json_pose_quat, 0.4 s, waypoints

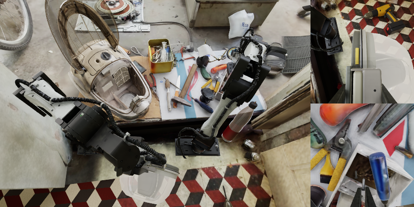R 351 -430 92, 11 -3 -99, -1 -100 3, 5. L -115 3 279, -16 -57 -80, -97 26 1, 42. Camera -196 -11 842, 46 -2 -89, 1 -100 2
{"right": {"position": [0.351, -0.430, 0.092], "rotation": [0.016, 0.998, -0.003, 0.054], "gripper": 0.005}, "left": {"position": [-0.115, 0.003, 0.279], "rotation": [0.250, 0.579, -0.752, 0.189], "gripper": 0.042}}

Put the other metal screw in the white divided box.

{"right": {"position": [0.352, -0.421, 0.070], "rotation": [0.004, 0.998, 0.010, 0.060], "gripper": 0.002}, "left": {"position": [-0.016, -0.017, 0.296], "rotation": [0.217, 0.695, -0.647, 0.226], "gripper": 0.023}}
